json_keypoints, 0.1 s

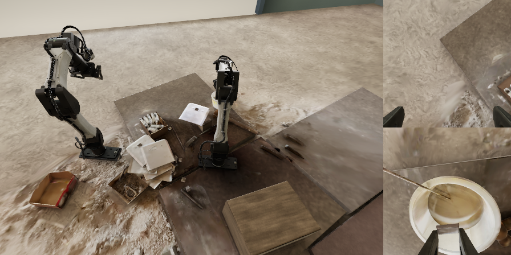R 456 -319 110, 25 0 -97, -84 -50 -21, 23. L 268 370 310, 45 2 -89, 3 -100 0, 94. Camera -529 -233 887, 65 6 -75, 10 -99 0
{"right": {"points": [426.5, -318.3, 226.5, 474.2, -307.8, 114.8, 437.9, -329.3, 105.6]}, "left": {"points": [214.8, 367.8, 417.0, 269.9, 312.6, 309.5, 266.8, 426.6, 309.8]}}

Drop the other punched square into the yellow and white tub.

{"right": {"points": [426.3, -318.3, 224.3, 480.1, -304.2, 114.1, 431.5, -333.0, 101.9]}, "left": {"points": [214.7, 367.7, 417.1, 269.9, 312.5, 309.6, 266.7, 426.5, 309.9]}}
